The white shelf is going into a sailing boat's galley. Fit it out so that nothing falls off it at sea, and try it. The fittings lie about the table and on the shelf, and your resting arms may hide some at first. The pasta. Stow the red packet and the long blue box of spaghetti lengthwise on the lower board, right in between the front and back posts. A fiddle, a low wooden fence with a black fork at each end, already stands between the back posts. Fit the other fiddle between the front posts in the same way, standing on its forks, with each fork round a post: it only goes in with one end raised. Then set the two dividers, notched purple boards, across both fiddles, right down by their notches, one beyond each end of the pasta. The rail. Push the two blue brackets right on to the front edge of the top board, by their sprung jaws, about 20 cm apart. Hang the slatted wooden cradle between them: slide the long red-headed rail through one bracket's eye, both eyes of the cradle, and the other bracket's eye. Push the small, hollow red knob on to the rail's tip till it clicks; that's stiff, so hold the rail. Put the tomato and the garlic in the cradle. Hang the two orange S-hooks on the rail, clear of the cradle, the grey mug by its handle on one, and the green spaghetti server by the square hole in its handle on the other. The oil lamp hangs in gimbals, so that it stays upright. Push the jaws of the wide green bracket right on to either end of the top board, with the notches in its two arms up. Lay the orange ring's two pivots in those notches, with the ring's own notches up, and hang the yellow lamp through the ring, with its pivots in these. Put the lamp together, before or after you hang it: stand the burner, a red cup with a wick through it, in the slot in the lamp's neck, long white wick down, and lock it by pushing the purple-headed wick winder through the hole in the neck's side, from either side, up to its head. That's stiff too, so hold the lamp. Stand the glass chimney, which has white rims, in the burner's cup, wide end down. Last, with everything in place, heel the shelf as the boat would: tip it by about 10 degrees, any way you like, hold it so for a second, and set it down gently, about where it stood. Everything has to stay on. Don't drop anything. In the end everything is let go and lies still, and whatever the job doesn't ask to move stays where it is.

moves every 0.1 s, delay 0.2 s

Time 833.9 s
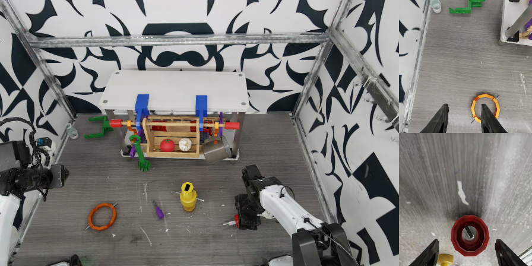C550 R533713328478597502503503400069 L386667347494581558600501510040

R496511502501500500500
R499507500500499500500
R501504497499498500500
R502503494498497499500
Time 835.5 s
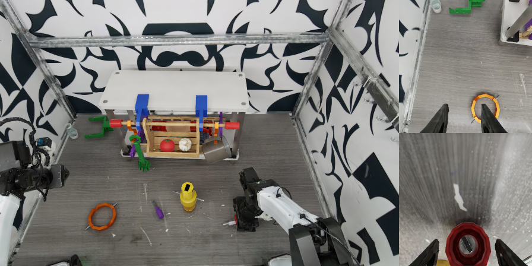C550 R532716326478598500505501400069 L386667347494581558600501510040

hold
R500501500500499500460
R500501500500499500460
R500501500500500500460
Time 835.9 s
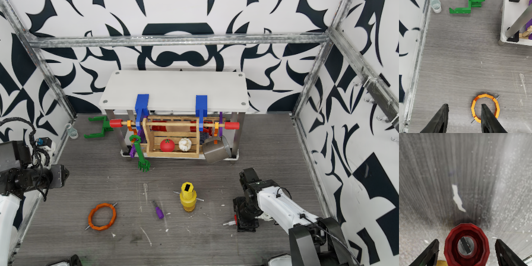C550 R532716326478598500506501400050 L386667347494581558600501510040

R500501500500500500460
R500501500500500500460
R500501500500500500460
hold
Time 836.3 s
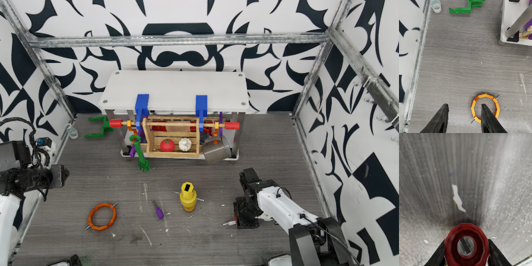C550 R532716326478598500506501400047 L386667347494581558600501510040

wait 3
R500501500504499500490
R500500500508497501490
R500500500512496502490
R500499501513495502490
R499499502513495502490
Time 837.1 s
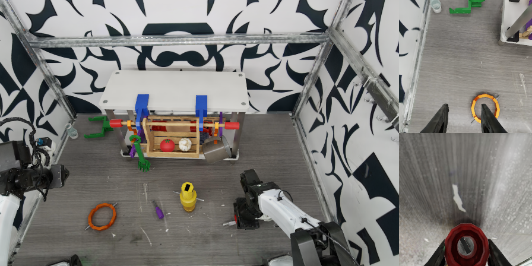C550 R532716326477597506507508401047 L386667347494581558600501510040

R499498503514494501490
R499498503514494501490
R499498503515494501490
R499498504515494501490
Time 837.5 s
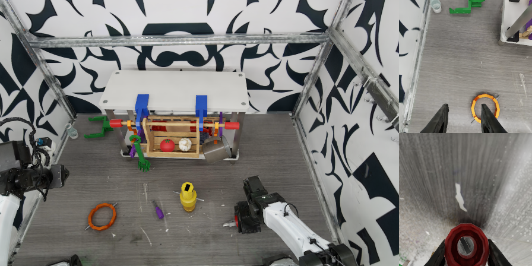C550 R532716325474595517511520403047 L386667347494581558600501510040

R499497505515494501490
R499497506515494501490
R499497507516495501490
R498496507517495501490
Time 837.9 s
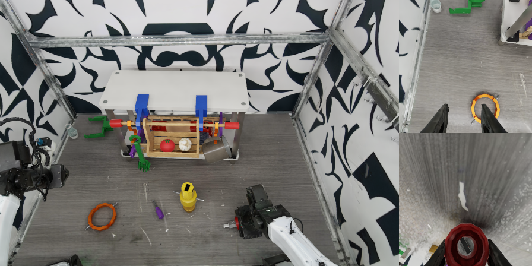C550 R532716324471592528516533407047 L386667347494581558600501510040

R498496508517495502490
R499496508513496501490
R499496509509497500490
R498494510506498500490
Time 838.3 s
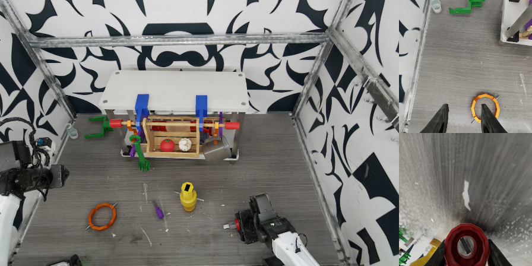C550 R532716324468586539519546413047 L386667347494581558600501510040

R498494510505499500490
R498494509505499501490
R498494509505500501490
R498494508505500501490
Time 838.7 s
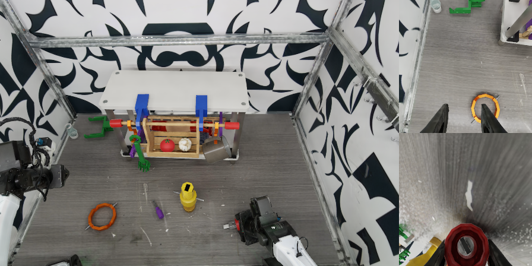C550 R532716324468586539520547414047 L386667347494581558600501510040

R499494509505500500490
R499494509505500501490
R499494509505500501490
R498494508505500501490
R498494508505500501490
R498494509505500501490
R499494509505500501490
R499494509505500501490
R498494508505500501490
R499494509505500501490
R499494509505500501514
R498494509505500501513
R499494509505500500512
R499493509505500501500
